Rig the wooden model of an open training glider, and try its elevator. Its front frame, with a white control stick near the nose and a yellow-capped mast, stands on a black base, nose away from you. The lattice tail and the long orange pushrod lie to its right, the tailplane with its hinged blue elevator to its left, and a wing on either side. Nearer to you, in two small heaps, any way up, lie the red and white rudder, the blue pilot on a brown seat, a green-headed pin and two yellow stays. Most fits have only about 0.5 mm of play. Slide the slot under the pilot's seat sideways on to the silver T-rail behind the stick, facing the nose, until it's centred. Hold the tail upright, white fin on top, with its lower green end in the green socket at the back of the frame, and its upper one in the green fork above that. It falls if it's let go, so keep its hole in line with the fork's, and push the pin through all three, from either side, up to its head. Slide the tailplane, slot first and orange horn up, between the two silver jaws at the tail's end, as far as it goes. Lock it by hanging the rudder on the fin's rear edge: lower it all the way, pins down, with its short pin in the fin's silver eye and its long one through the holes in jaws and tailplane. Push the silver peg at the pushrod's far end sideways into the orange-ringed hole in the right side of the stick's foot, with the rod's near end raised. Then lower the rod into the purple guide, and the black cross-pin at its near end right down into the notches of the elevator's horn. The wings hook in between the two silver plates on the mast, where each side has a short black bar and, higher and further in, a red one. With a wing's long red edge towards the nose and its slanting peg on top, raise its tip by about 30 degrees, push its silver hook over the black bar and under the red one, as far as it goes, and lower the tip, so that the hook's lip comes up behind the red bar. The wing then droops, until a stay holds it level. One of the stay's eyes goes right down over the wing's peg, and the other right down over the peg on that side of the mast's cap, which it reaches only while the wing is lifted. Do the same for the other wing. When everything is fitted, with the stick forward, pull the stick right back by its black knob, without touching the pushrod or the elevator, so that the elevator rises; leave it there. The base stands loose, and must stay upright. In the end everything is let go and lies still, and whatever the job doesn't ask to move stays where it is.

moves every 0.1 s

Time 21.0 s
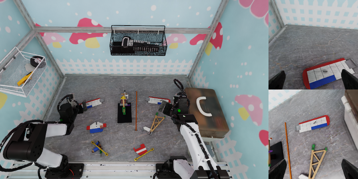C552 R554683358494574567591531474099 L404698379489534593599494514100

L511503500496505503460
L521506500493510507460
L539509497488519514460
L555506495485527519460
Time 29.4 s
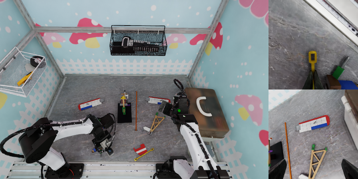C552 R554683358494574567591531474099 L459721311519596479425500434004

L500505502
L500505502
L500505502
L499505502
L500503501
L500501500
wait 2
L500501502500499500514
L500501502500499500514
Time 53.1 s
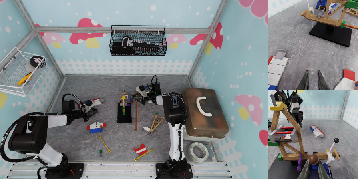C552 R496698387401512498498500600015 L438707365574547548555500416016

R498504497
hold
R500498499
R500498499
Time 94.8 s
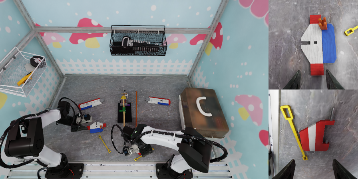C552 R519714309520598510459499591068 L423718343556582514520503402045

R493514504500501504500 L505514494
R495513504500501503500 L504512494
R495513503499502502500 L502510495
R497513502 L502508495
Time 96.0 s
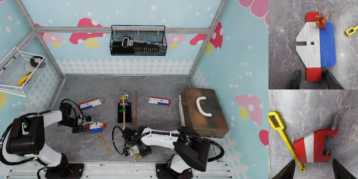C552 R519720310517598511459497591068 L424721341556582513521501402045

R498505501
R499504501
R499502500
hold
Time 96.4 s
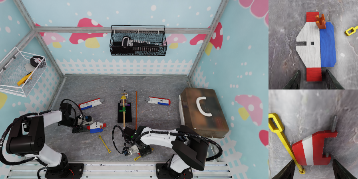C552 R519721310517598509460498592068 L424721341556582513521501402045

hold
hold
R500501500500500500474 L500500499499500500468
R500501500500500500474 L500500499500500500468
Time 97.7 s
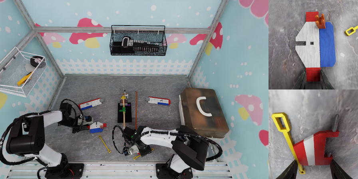C552 R519721310517598509460499592060 L424721341556582513521501402025

R500500500500500500511
R500500500500500500508
R502501497
R502501497
R502501497
R503498496
R504496495498500498500
R504494495
R504491495
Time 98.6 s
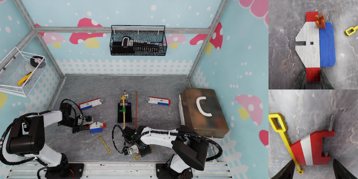C552 R518720311516598510460497592069 L424721341556582513521501402025

R503489496498500499500
R500487498
R501492497499499502460
R504497496499498504460
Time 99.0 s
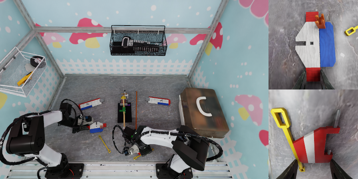C552 R520720310518598509460499592059 L424721341556582513521501402025

R509495493498498504461
R512493491497498503461
R510493491496498502461
R509492492496498502490
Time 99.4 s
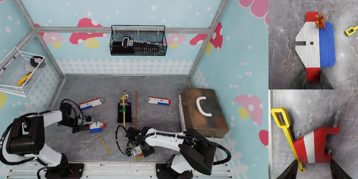C552 R522719309514599509459498591059 L424721341556582513521501402025

R509491492496498501490
R510491492497498501490
R508492492497498501490
R510491492497499502490
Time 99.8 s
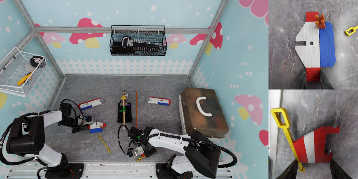C552 R524718308512599508458498591059 L424721341556582513521501402025

R511489493498500503490
R509490494
R506493494
R504496495497499499490
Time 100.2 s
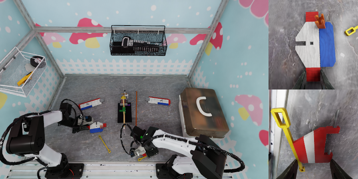C552 R526716307510599508459496591059 L424721341556582513521501402025

R503497495497499499490
R503497495
R503497496
R502497497
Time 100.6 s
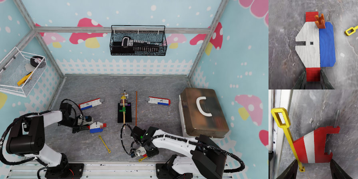C552 R527716306511599507458499591059 L424721341556582513521501402025

R500497498
R499497499
R498497501
R497497502
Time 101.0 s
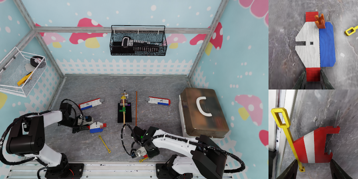C552 R527716305512599505458500591059 L424721341556582513521501402025

R497498502
R497498502
R498499502
R498499501
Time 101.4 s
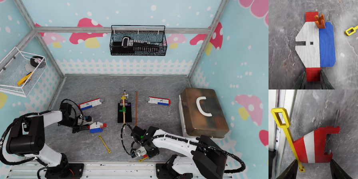C552 R527716306511599506458500591059 L424721341556582513521501402025

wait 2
R498503501
R498507502501500501490
R498510502
R500512501
R503514499
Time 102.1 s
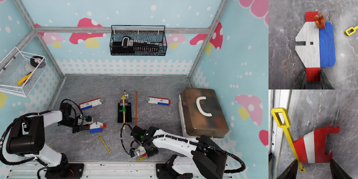C552 R525716307508599508458496591059 L424721341556582513521501402025

R505515498
R506516497499500497490
R506515497498500497490
R506513497
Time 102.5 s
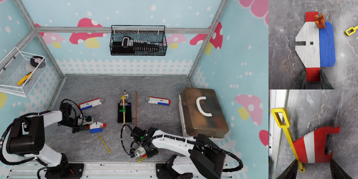C552 R525719307509599507458497591059 L424721341556582513521501402025

R506510498
R506508498
R506508497
R506508497
R506508497
R506508497
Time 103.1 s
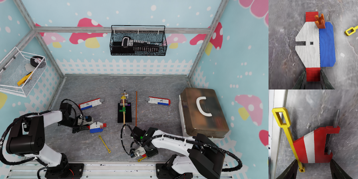C552 R525719307509599507458497591059 L424721341556582513521501402025

R506507497
R506507497
R506507497
R504504498
R503500499
R499497501500500498490
R496494503501500499490
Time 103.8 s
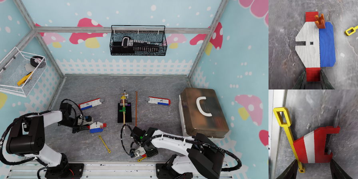C552 R525719307509599507458498591059 L424721341556582513521501402025

R493495506502500498490
R491495509502501497490
R493496508502501497490
R494497508503501497490
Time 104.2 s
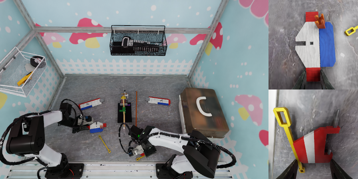C552 R523719309511599507458498591059 L424721341556582513521501402025

R494497507503501497490
R493497508503501496490
R493500507503500497490
R495502506503500497490
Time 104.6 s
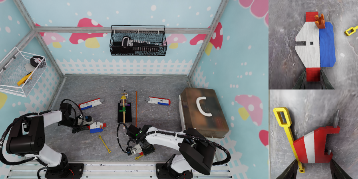C552 R522719310513599507458499591059 L424721341556582513521501402025

R497502504503500498490
R497500504503500499490
R497500504
R497500503
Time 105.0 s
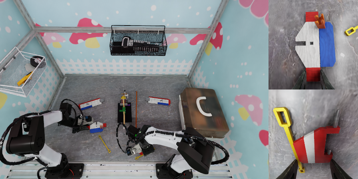C552 R522720310514599508458499591059 L424721341556582513521501402025

R497500503
R497500503
R497499503
R497499503
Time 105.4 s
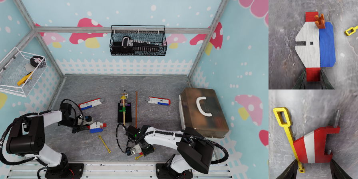C552 R522720310514599508458499591059 L424721341556582513521501402025

R498500502
R499500502
R499500502
hold
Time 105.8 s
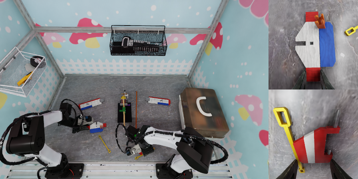C552 R521720310515599508458499591059 L424721341556582513521501402025

R500500501500501500516
R500500501500500500516
R500500501500500500514
R502499499
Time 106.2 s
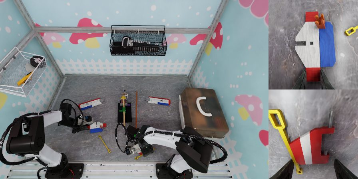C552 R521720311514599510458497591073 L424721341556582513521501402025

R502498498
R502498497
R502498497
R502498498
R501499499
